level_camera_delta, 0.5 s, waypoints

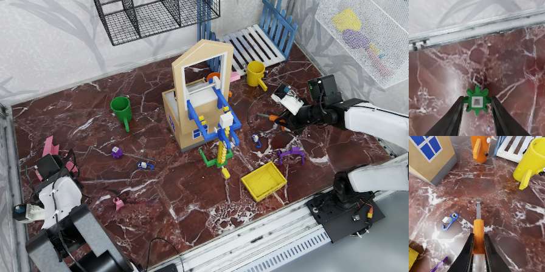R 243 789 536, -53 75 39, 59 0 81, 17. L -377 815 223, -39 92 -8, -21 0 98, 46. Camera 857, 0 86 51, 100 0 0

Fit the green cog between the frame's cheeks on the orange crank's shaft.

R500495500501500501483 L499492503502501501455
